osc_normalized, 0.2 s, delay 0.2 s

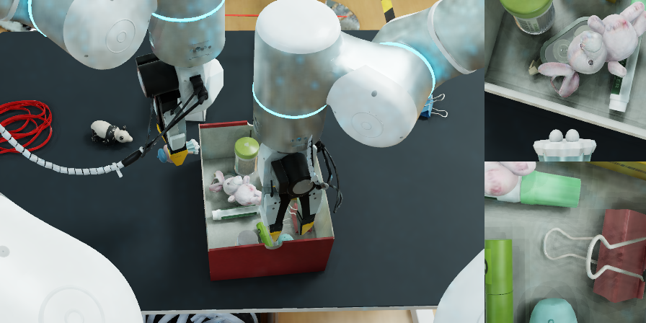R 569 -44 55, 0 -1 -100, 28 -96 1, 37. L 655 144 160, 1 0 -100, -92 -39 -1, 32. Camera 91 41 843, 62 -1 -78, 0 -100 1

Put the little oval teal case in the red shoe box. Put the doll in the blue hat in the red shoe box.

[0.151, -0.148, 0.226, 0.006, 0.007, 0.132, -0.10, 0.000, 0.000, 0.000, 0.000, 0.000, 0.000, 1.00]
